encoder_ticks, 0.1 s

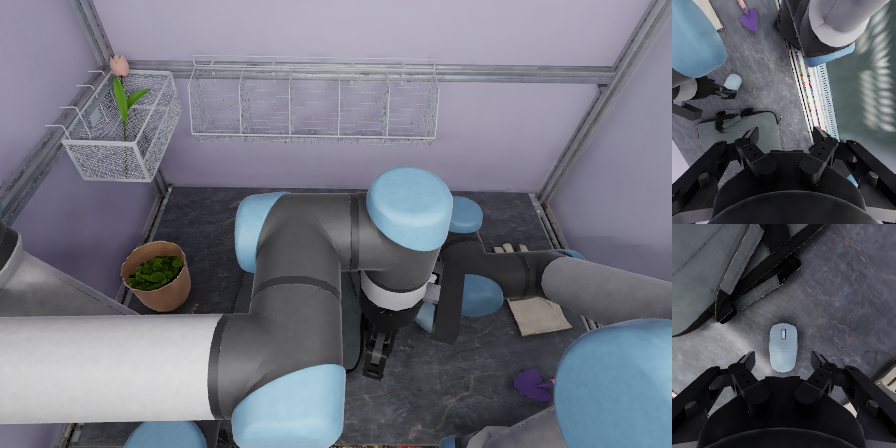R joints -212 -92 137 -135 -90 -43, 349 -143 71, 0 1 -100, 74 -67 0, 85. L joints -204 -117 115 -89 -90 17, 140 1 320, 0 -2 -100, -96 28 -1, 85. Camera -101 80 862, 64 -2 -77, 0 -100 3
-366,996,3611,511,1027,1557,85,-268,721,3355,1031,1027,2245,85

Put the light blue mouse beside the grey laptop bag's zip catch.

-366,1020,3623,480,1027,1566,85,-268,721,3355,1031,1027,2245,85
